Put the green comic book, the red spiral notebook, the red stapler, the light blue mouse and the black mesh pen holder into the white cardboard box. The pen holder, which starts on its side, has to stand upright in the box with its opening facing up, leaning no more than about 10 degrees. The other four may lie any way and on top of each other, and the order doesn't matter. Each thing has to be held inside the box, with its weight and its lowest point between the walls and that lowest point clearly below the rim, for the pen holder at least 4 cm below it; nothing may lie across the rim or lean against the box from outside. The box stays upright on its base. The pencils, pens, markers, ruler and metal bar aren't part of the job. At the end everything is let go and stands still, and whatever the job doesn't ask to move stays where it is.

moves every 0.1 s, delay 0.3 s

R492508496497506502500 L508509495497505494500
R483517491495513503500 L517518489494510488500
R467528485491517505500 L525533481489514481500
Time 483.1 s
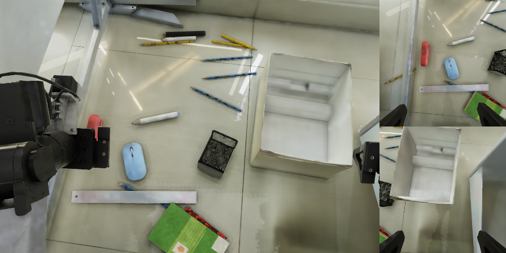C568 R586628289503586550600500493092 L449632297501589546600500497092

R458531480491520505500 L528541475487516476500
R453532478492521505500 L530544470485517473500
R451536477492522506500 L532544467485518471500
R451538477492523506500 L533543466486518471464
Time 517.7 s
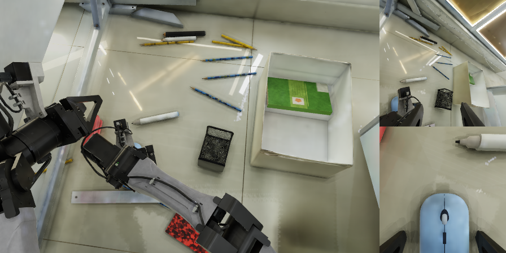C568 R459705307491592538597499524087 L454622312544548576577437495050

R499497500
R499497500501500500460
R499497500501500500460
R499497501501500500460
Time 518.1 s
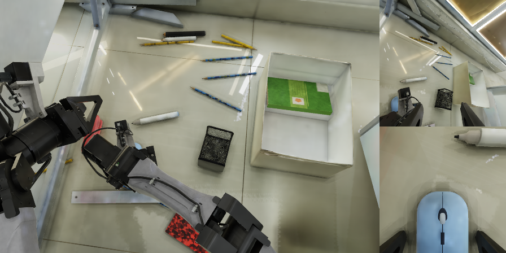C568 R459705307492592538597499524087 L454622312544548576577437495050

R499497501501500500460
R499497501501500500460
R499497501501500500460
R500487499500500499490
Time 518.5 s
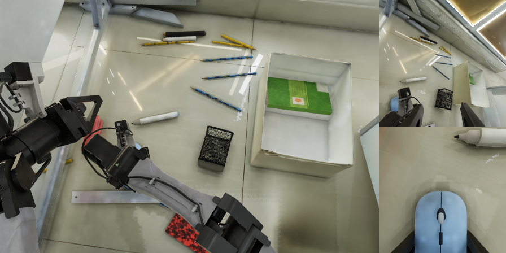C568 R459705307492592538597499524057 L454622312544548576577437495050

R502476498
R505467501500501500490
R511465504501501502490
R528462506500502502490
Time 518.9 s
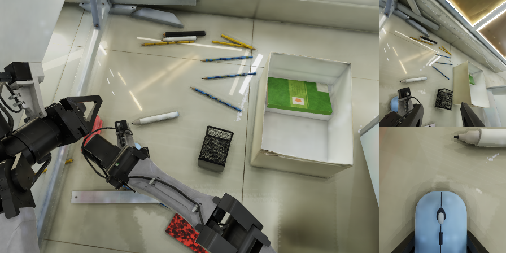C568 R459705307492592538597499524057 L454622312544548576577437495050

R544456510499503503490
R559447513498505504490
R564443515498505506490
R565446513498505505490
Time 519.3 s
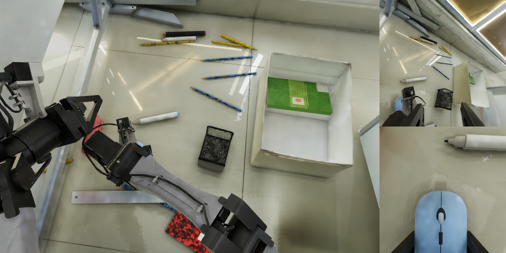C568 R464700307495593536597497523057 L454622312544548576577437495050

R564451509497504504490
R563455507496503504490
R566458503495503503490
R568459502495503504490
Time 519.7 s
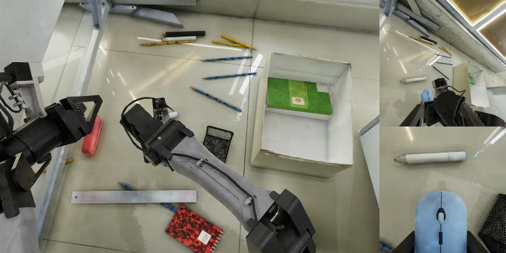C568 R486685313495594534599500514057 L454622312544548576577437495050

R568459501496503504490
R567461500496502504490
R566463499497502505490
R566468498498502506490
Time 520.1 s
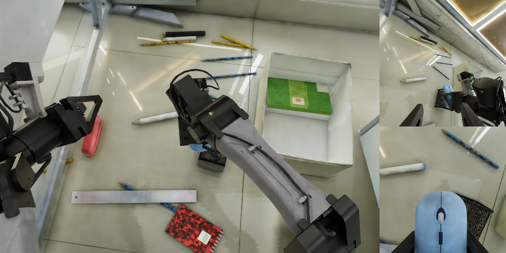C568 R508673319495595531600503507057 L454622312544548576577437495050

R566471498499502506490
R567481499499502507490
R567489500500502508490
R560506501500502508490
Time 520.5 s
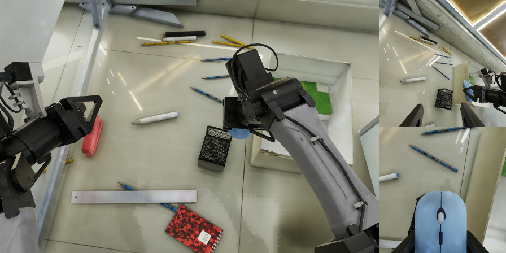C568 R532663323495595530600506498057 L454622312544548576577437495050

R552517503501502507490
R532531506501501507490
R519539512503500507490
R505544514504500507490
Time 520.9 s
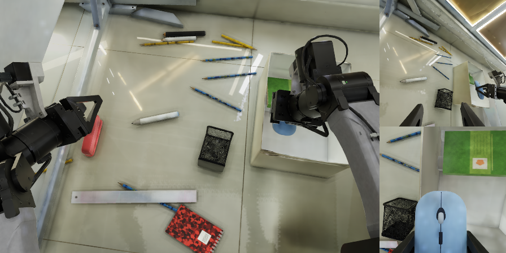C568 R558664323494596526599510488057 L454622312544548576577437495050

R498548514503500506490
R494548513503500505490
R492548512502500504490
R493541511503500504490
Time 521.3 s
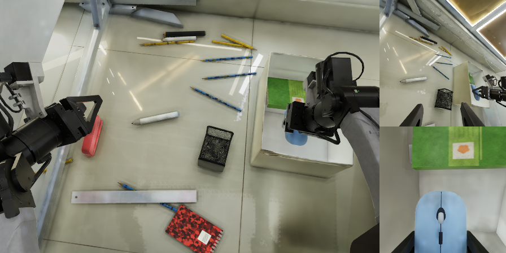C568 R566677322491597522598512484057 L454622312544548576577437495050

R494534511503500504490
R494527508503500504490
R494524505502500504490
R495517504502500503490
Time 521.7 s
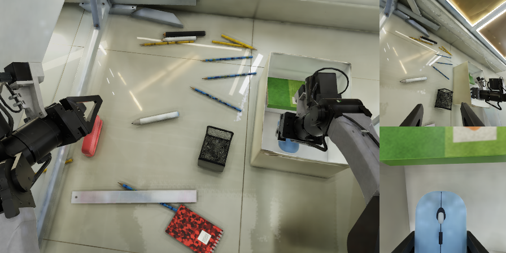C568 R566692321490598519598513484057 L454622312544548576577437495050

R495511505502500503490
R495506506502500503490
R495505505501500503490
R495505504501500503490
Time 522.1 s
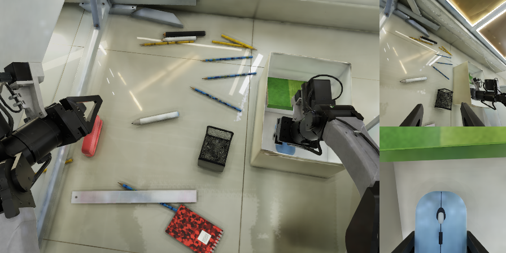C568 R566698321490598519598513484057 L454622312544548576577437495050

R495505504501500503490
R495504503501500503490
R496503502
R498502500
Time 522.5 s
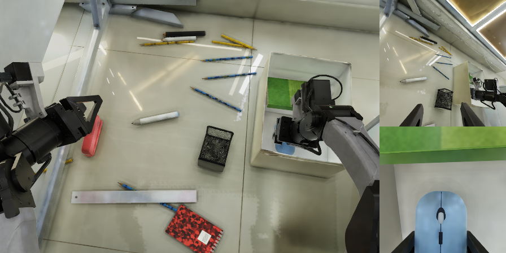C568 R565698322490598519598514484057 L454622312544548576577437495050

R499502499
R499502499
hold
hold
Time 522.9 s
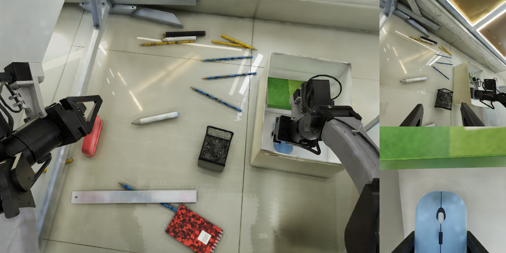C568 R564699323487597521598516485057 L454622312544548576577437495050

hold
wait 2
R501500499500500500518 L492512504503500508500
R501500499500500500518 L484524507507500517500
R500500500500500500516 L475543509509499526500
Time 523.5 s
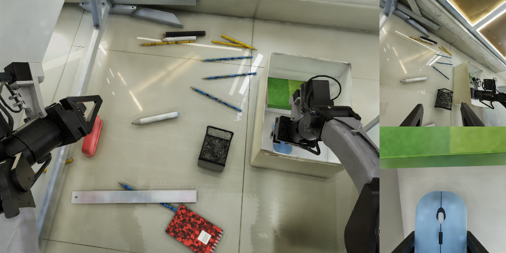C568 R564699323487597520597516484057 L454622312544548576577437495050

L468551509512499533500
R500489496498499500500 L464553509514500537500
R500479491496499500500 L462552510515500539500
R501462489497497500500 L460551511515501539500
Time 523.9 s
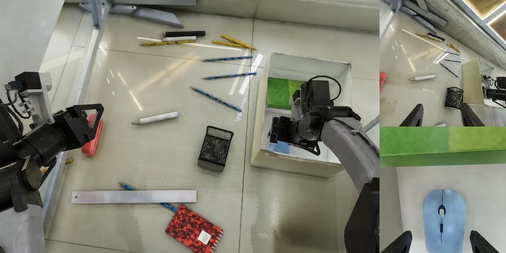C568 R564699322487597520597516484073 L451635313539553575583445496050

R502445490498494499500 L460549510514502538500
R503428485503489499500 L459542510513502535500
R503415478507485498500 L461538511512503531500
R495414468509482497500 L464535512510503527500
